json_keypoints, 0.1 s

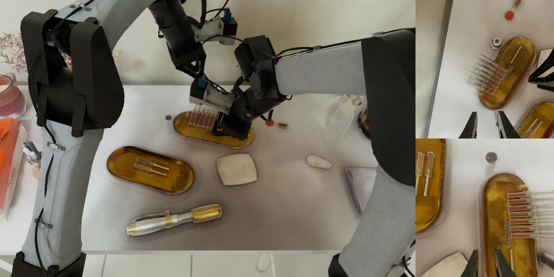R 351 -26 68, 22 51 -83, 95 -30 7, 20. L 446 21 155, 7 -32 -94, -97 -24 1, 25. Camera -81 -2 573, 62 0 -78, 0 -100 0
{"right": {"points": [325.3, -86.7, 168.6, 332.3, -19.9, 67.1, 370.7, -32.1, 69.7]}, "left": {"points": [437.8, 59.6, 268.5, 424.2, 15.3, 155.5, 468.2, 26.2, 155.0]}}

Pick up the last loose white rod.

{"right": {"points": [347.3, -124.0, 167.9, 353.9, -58.2, 65.8, 392.9, -69.9, 68.9]}, "left": {"points": [438.0, 59.7, 268.5, 423.7, 15.2, 155.6, 468.7, 26.3, 155.1]}}
